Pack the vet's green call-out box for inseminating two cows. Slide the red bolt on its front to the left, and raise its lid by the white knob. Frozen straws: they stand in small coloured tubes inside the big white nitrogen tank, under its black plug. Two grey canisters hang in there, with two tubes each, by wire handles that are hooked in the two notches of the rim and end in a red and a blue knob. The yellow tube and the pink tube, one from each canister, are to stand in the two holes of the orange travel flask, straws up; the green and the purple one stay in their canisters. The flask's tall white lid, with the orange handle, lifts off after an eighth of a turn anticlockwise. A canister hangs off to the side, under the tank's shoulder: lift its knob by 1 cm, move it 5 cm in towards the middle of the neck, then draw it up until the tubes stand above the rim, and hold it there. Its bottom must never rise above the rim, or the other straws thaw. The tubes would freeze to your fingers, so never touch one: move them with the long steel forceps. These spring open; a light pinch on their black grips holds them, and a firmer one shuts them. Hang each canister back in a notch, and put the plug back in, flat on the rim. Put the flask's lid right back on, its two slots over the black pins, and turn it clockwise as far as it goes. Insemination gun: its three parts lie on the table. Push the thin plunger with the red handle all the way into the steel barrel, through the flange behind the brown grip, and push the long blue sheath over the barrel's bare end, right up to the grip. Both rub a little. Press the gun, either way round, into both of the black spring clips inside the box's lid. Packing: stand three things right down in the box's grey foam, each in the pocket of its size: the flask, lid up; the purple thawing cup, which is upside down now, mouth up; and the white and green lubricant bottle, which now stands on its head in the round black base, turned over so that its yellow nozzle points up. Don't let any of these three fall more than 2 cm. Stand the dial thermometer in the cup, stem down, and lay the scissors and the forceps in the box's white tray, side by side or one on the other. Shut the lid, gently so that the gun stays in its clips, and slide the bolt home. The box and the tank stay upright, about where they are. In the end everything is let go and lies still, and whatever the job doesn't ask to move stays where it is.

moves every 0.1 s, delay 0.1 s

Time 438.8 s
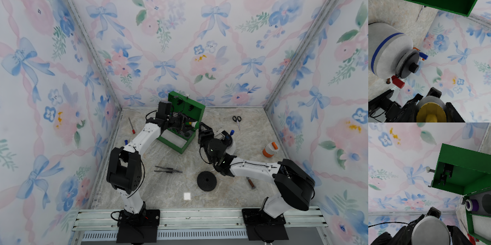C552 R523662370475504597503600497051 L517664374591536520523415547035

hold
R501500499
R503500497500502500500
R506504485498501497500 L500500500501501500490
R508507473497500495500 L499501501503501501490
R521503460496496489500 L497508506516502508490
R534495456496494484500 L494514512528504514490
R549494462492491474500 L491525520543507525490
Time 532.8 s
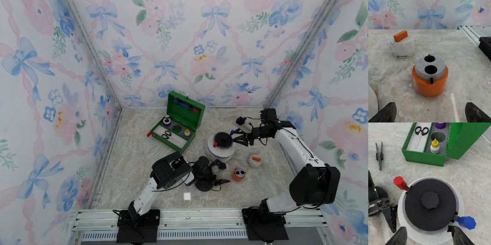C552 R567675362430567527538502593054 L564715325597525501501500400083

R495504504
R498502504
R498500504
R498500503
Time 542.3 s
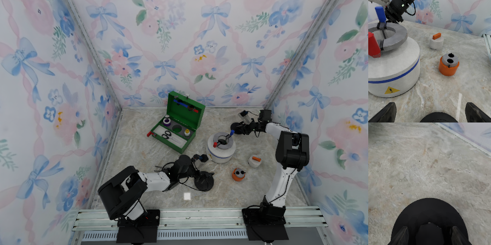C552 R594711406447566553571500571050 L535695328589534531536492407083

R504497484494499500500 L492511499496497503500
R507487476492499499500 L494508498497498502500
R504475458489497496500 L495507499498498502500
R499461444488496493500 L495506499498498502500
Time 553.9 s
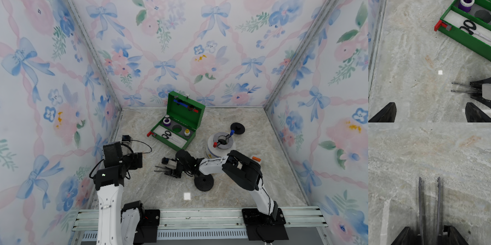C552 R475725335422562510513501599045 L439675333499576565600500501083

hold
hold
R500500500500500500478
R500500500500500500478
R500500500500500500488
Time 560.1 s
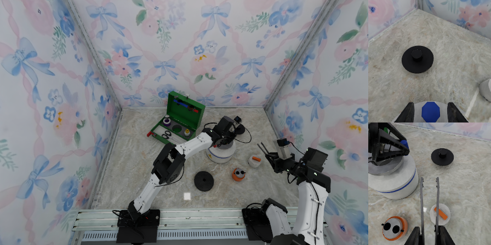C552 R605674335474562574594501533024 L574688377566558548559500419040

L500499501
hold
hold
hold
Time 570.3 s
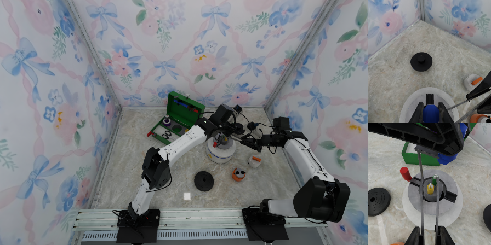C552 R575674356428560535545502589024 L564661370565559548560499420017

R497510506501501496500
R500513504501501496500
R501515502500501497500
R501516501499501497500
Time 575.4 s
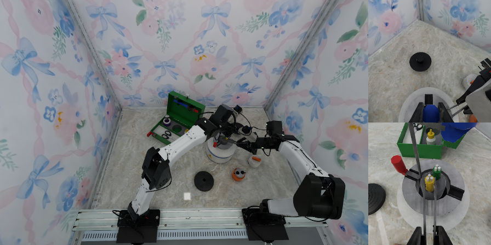C552 R574680356430563535546503589020 L564661369566559547559498419017

R499471497501500501500 L499499501
R499473496502499500500
R503478492502498500500
R508480488503497500500
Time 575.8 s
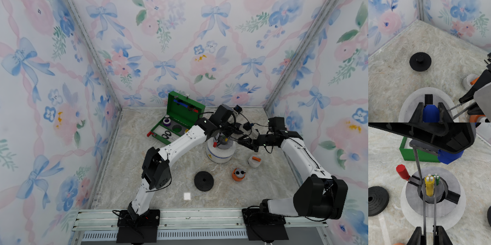C552 R574676356430563534546503589020 L564661369566559547559498419017

R518483483502497501500
R527484478
R530484478501500501500 L499499501
R527485480
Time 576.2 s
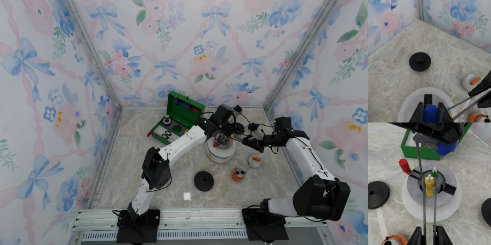C552 R583675353431564534546502589020 L564661369566559547560498420017

R515484486503499502500
R508483492504499503500
R501485495503499504500
R499485496503499504500
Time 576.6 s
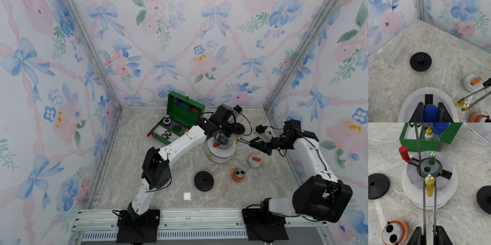C552 R588675351432565535546500589020 L564661369566559548560498420017

R499485497502500504500
R499485498502500504500
R499486498502500503500
R499486499503500503500
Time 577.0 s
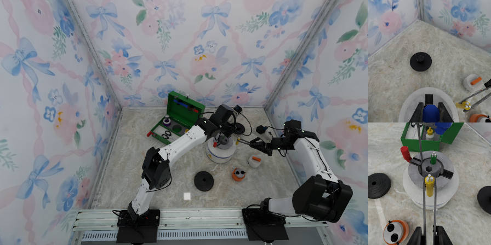C552 R588674350432564535546501589020 L564661369566559548560499420017

R499488499502500503500
R498492498
R498494498
R499497499
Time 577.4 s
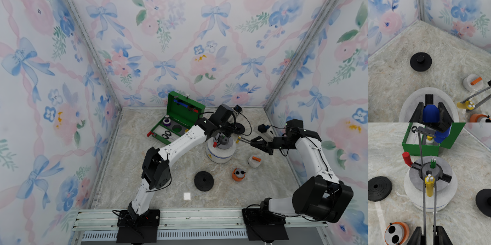C552 R587671350430562536546501589020 L564661369566558548560499420017

hold
hold
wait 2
R501505491501502499500 L503499502503500498490
R501510481501504499500 L506499504505500495490
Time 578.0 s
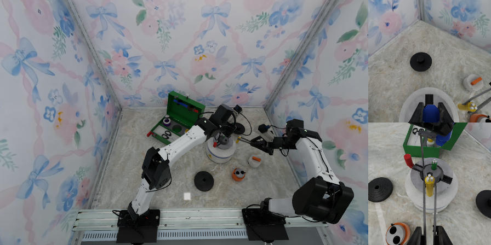C552 R587671350430561536546500589020 L564660369566558548560499420017

R499522454499506500500 L506512503504500495490
R497533433497507501500 L505525502503500496490
R497538425497508500500 L505536501
R496538425498507500500 L505540502
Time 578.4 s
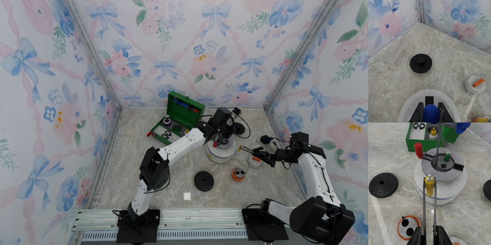C552 R588678332435562544554498584020 L564667369567556549560499420017

R500536446500507499500 L504538502501500499490
R504537463500508500500 L504534502
R501537479498504502500 L503529501501500499490
R498538487496502503500 L502529501500500500490
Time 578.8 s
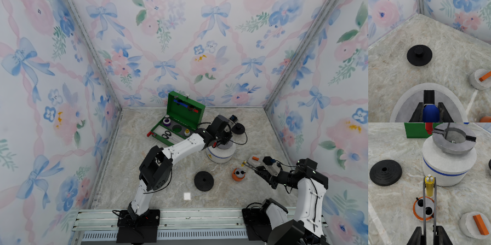C552 R591687318443562554565494576020 L564679369567556549560499420017

R494530491496499504500 L502523500499500501490
R494523494496499504500 L502519501
R496514496497499503500 L504518502498500502490
R497510497497499503500 L505520503498500503490
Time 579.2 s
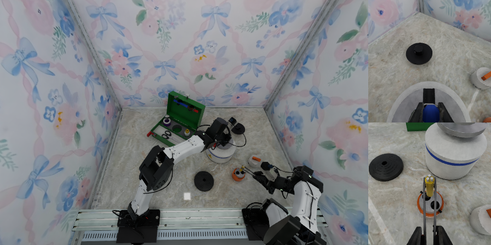C552 R590694316441562552564497577020 L564680369567556549560499420017

R497508497497499503500 L510520506497500503490
R497508497497499503500 L515520510497500503490
R497508497497500503500 L519523513497500504490
R496507497497500503500 L519528512496500505490
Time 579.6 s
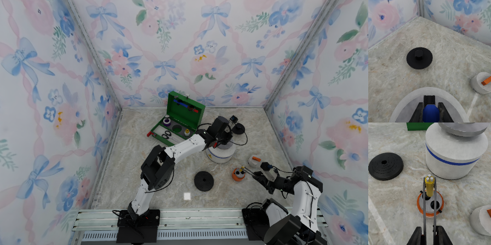C552 R590694316441562551564497577020 L567677372568553550560499420017

R497506497497500503500 L518531511495500506490
R498504498 L521526513497500504490
R499502499 L520520512499500501490
L518514512
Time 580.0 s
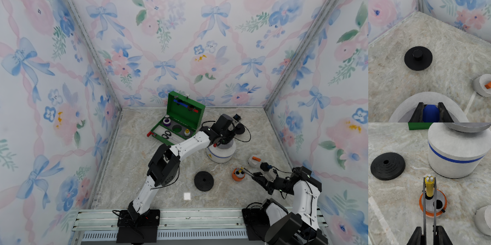C552 R589696316439562550564501577020 L571682374565559547559499420017

L514511508
L511511506
L509512504
L509512504
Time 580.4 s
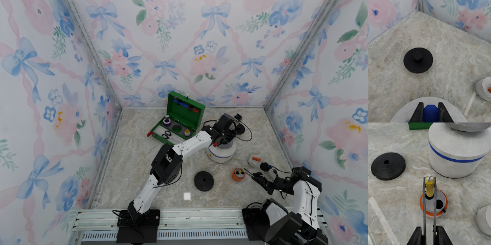C552 R589696316439562550564501577020 L572682376566558548559499420017

L509512504
L509512504
L509512504
L507512503
L504512501
L500511499
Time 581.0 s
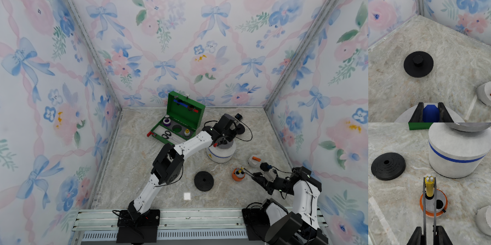C552 R589696316439562550564501577020 L574684377567556549560499420017

L499507499
L499504499
L499503499
L499503499
L499503499
L499503499
L499503499
L499502499
L499502499
L499502499
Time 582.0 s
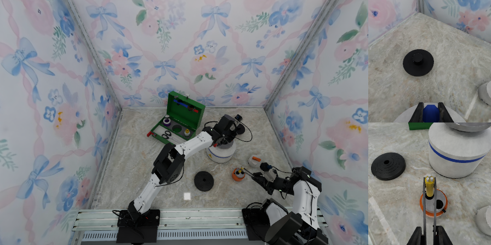C552 R589696316439562550564501577020 L574685377566557549560499420017

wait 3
R500502502500501499500
R501503503 L500501500
R500505503 L501501501
R499506503 L501501502
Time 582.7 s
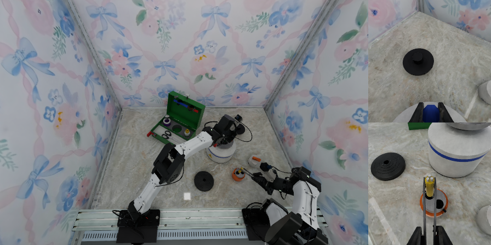C552 R589696316439562550564502576020 L574685377566557548560499420017

R498506502 L501503502
R499504502500500500500 L501505501
R501502502 L501505500
R501501503 L500506500
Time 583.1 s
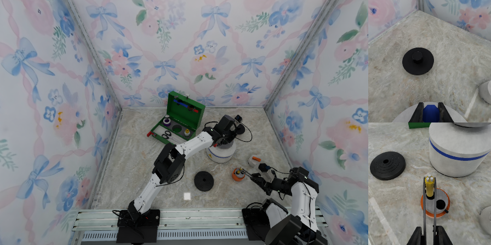C552 R588698315439562550564501577020 L574687377566558548560499420017

R501501502 L500505500
R501500502 L500505500
R501500502 L500504500
R501500502 L500504500
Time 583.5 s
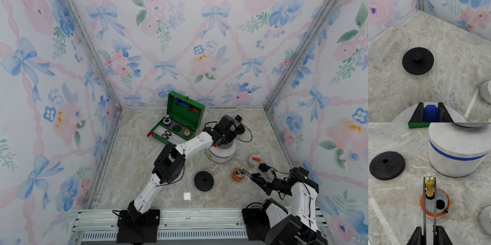C552 R588698316440562550564501577020 L574687377566558548560499420017

L500505500
L500504500
L500502500
L499502499
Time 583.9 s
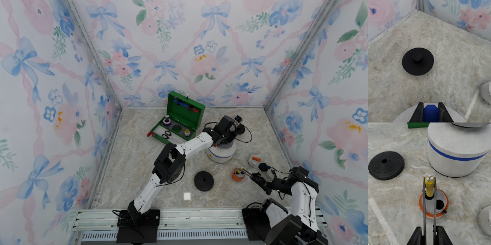C552 R588698316440562550564501577020 L574687377566557549560499420017

L499502499
L499502499
L499502499
L499502499
L499502499
L499502499
L499502499
L499502499
R500501500 L499501499500500501523
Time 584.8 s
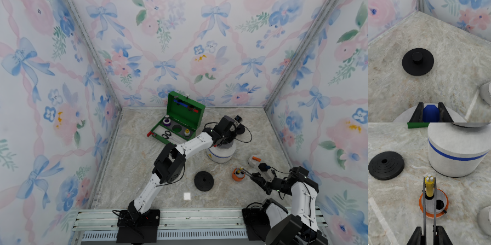C552 R588698316440562550564501577020 L574687377566557549560499420017

L499501500500500500523
R500503500 L498500499499500501517
R500505500501500499500 L498495499
R500507500 L493484495
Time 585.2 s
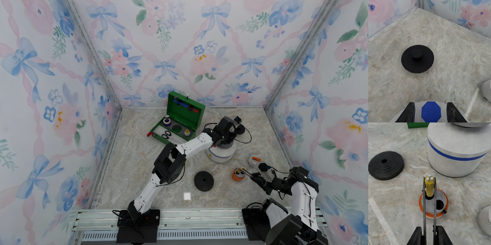C552 R588698316440562550564500577020 L574689377566558548560499420039

R500508500 L488474490500500501500
R500508500 L485462489501500500500
R500508500 L485448489502500498500
R500509500 L489452493503500496500
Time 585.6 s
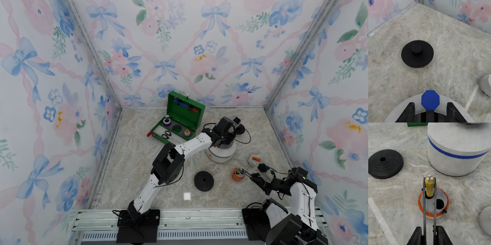C552 R588700316440562550564500577020 L571684374565560547560499420039

R500508500 L493464495503500497500
R500507499 L495478497
R499506499499500500500 L497488497
R499505499 L497489497
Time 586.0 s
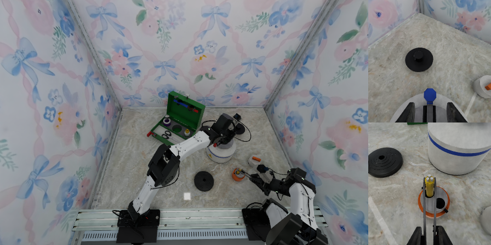C552 R588702316440562550564500577020 L570680374566558548560499420039

R500504499 L498487498
R500504499 L497486499
R500503499 L498486499
R500503499 L499485499
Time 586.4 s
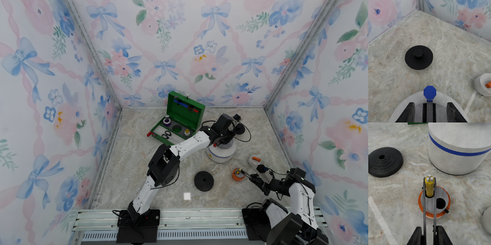C552 R588702316440562550564500577020 L569681373565559548560499420039

R500502499 L500487500
R500502499 L500491501
L501496501
hold
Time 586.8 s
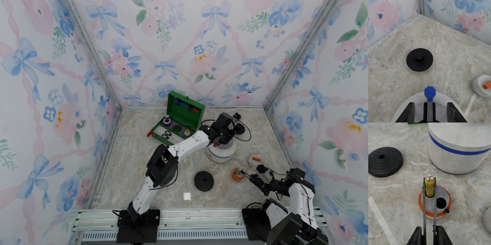C552 R588703316440562550564501577020 L569677373566558548560499420039

hold
hold
hold
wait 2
L500503500
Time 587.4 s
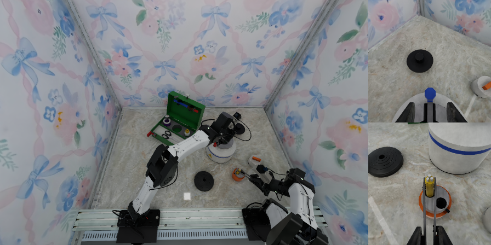C552 R588703316440562550564501577020 L569676373566557549560499420039

L500503500
L500503500
R502503501501500499500 L500503500
R503504503502500498500 L500503500
R503509504 L500503500
R502511504 L500503500
R501513502 L500503500
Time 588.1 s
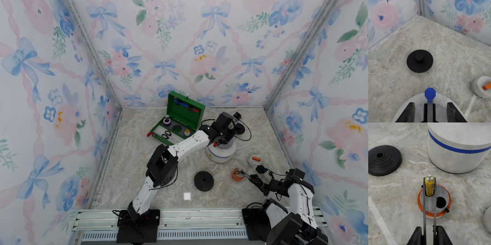C552 R588705316440562551564499577020 L569676373566557549560499420039

R500512501500500500500 L500503500
R500508500 L500502500
R500505500499500501500 L500502500
R500502501499500500504 L500502500
